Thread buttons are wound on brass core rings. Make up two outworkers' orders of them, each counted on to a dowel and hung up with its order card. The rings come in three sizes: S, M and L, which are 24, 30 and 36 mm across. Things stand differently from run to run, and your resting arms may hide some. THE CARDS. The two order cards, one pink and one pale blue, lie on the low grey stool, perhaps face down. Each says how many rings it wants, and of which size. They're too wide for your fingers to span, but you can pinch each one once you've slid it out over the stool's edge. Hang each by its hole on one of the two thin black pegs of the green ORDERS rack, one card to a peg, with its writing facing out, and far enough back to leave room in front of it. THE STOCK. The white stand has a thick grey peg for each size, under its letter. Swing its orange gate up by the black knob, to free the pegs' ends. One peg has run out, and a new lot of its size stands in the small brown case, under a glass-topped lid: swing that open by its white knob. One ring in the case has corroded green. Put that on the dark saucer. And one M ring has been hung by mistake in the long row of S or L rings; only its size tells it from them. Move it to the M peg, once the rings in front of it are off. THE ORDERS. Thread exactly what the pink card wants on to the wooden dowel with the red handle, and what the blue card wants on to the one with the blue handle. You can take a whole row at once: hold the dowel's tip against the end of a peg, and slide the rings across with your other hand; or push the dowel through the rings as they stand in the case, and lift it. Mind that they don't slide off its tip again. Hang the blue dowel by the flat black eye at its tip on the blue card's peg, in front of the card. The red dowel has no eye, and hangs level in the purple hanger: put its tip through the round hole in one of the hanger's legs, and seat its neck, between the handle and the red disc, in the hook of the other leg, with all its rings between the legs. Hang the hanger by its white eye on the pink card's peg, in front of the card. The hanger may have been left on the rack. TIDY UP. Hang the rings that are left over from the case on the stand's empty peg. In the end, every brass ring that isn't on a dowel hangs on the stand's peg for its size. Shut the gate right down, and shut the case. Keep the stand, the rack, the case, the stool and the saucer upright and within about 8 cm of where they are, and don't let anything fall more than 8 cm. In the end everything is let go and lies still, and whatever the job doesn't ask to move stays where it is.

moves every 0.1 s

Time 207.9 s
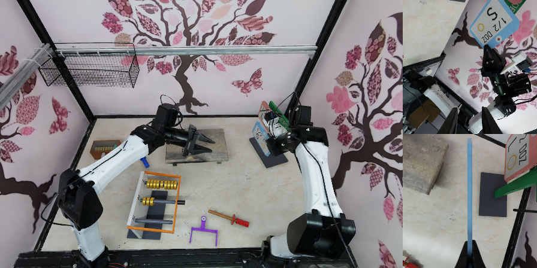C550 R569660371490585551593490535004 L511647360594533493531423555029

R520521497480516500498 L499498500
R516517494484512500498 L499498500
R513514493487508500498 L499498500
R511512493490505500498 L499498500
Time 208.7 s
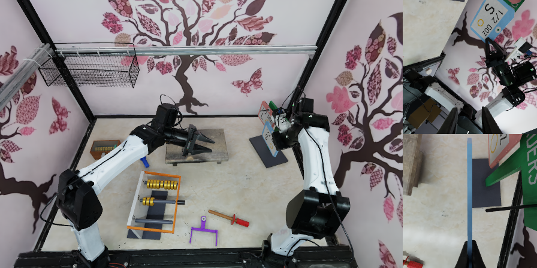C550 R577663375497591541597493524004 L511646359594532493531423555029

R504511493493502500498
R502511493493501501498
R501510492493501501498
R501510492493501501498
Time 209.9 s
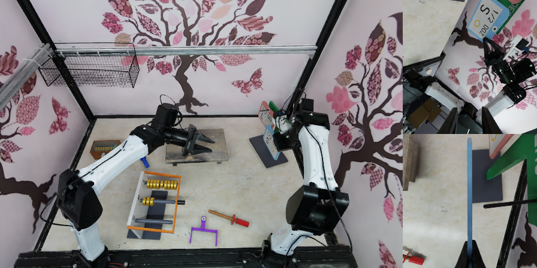C550 R578665373497593536597495523004 L511646359594532493531423555029

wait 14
R501499500
R502499500
R504497502
R505496503
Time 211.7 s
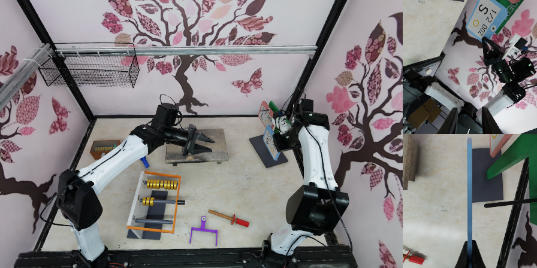C550 R578665373497594535597495523004 L511646359594532493531422555029

R506495504
R506494506
R504493505
R502494503
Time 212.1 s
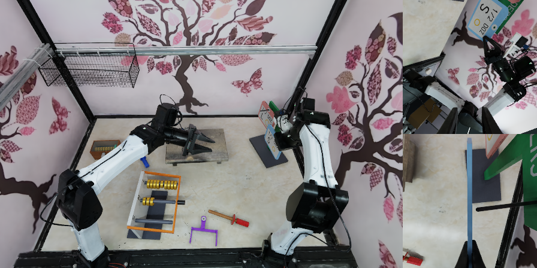C550 R580665375497594535597495522004 L511646359594532493531422555029

R501494501
R501495500
R501495501
R501495501
R500495501
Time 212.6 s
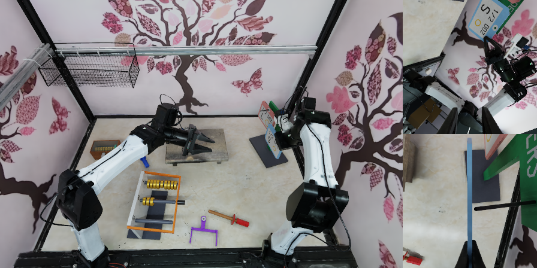C550 R580664375497593535597494523004 L511646359594532493531422555029

R500498500
R499500500
hold
hold
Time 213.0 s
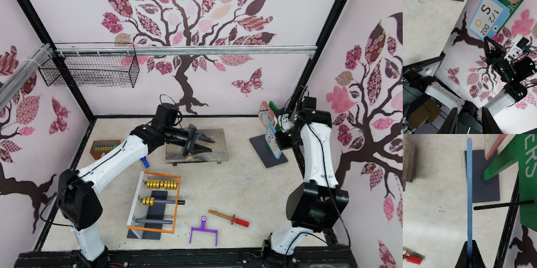C550 R580664375497594535597494523004 L511646359594532493531422555029

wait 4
R501499500
R501499501
R503499501
R504500501
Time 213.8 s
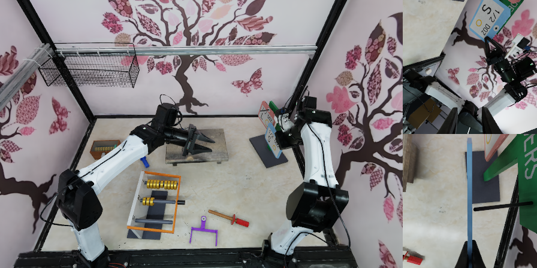C550 R581664375497593536597495523004 L511646359594532493531422555029

R505501501
R505502501
R504501501
R504501501
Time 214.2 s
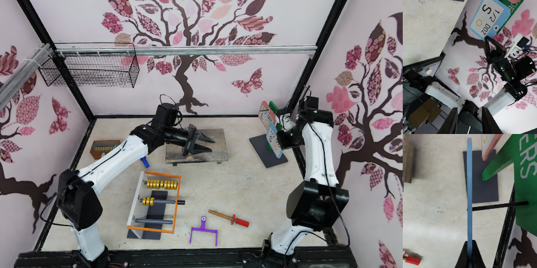C550 R582664375497593536597495523004 L511646359594532493531422555029

R503500501
hold
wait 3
R502501500
R505502501500499500498
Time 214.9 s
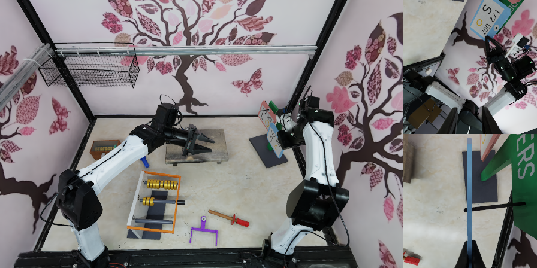C550 R583664376497593535597495523004 L511646359594532493531422555029

R510502503
R514503505
R515503506
R514503505
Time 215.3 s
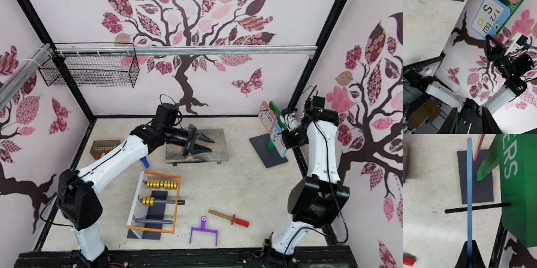C550 R587665377497593535597495523004 L511646359594532493531422555029

R511502504
R510502503
R508503503
R507503503
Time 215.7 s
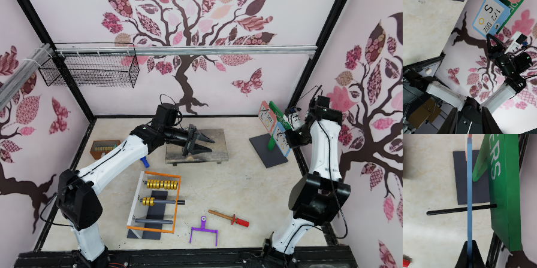C550 R591665378496593536597495523004 L511646359594532493531422555029

R508503503
R506503502
R504502501500501500498
R503502501
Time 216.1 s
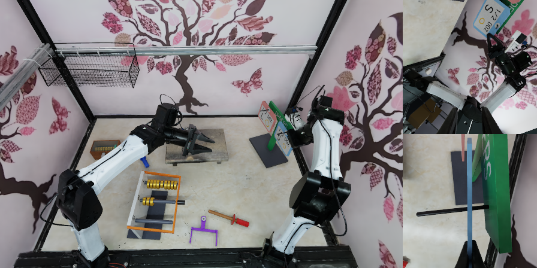C550 R592666378496593536597495523004 L511646359594532493531422555029

R503502501499501500514
R503502501499501500514
R502502500499501500511
R501503499
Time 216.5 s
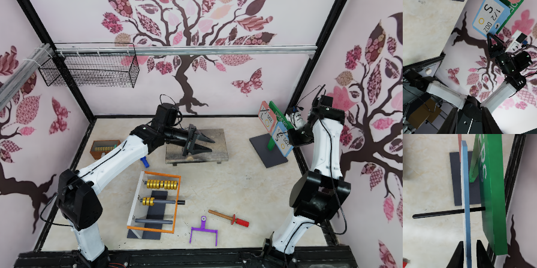C550 R593665379496593536597495523016 L511646359594532493531422555029

R500502498
R500502498
R500503498
R500502499
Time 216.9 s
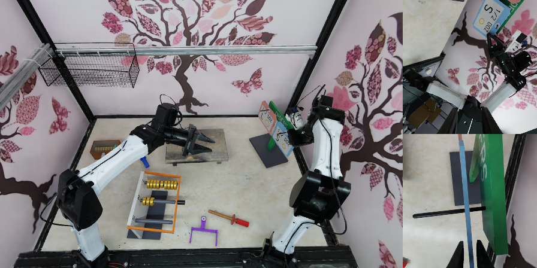C550 R593666379496593536597495523016 L511646359594532493531422555029

R500502499
R500502499
R500502499
R501502499
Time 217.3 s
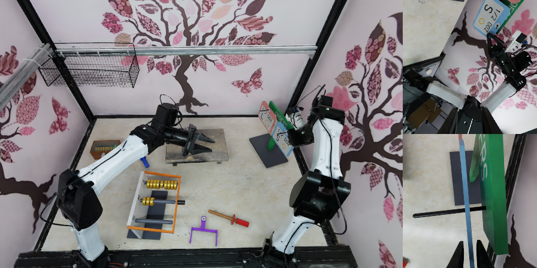C550 R593666379496593536597495523016 L511646359594532493531422555029

R501502499
hold
R500502499
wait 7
R499498497 L488510500504501505500
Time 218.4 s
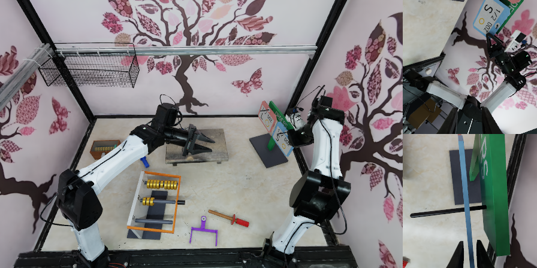C550 R593666379497594535597495523016 L511646359594533493531422555029

R498495494499500501500 L476520501508501510500
R498494492498499501500 L472523501510502512500
R498487489 L463521505512500513500
R498480489499499501500 L456518508515500514500
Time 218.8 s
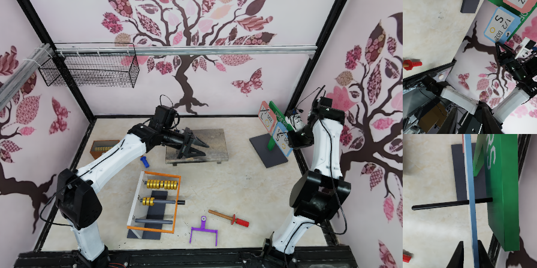C550 R593666376495595532597497523016 L504654360590544494541423550029

R499475489500499500500 L454513508516499513500
R495473494504497501514 L452510506517500513500
R490476497507494502514 L452507504518500513500
R487477500509492503508 L453508502517501513500
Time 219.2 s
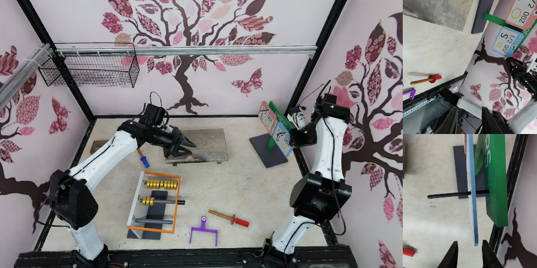C550 R592662375494594532597498523030 L492658365583555503549423540029

R478478499513489505500 L451513503516500514500
R469479495516486506500 L450518503515500515500
R464480492517485507500 L451520503514500515500
R460484491517484508500 L452518503515500515500
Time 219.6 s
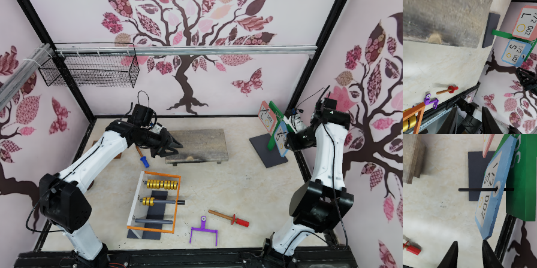C550 R585660371485591538595502531030 L478663368575565513559425531029

R458489491517483509500 L452517504516500515500
R455495490515483510500 L453516504516500515500
R454495490515482510500 L452515505516500515500
R454493491517482510500 L452515506516500515500
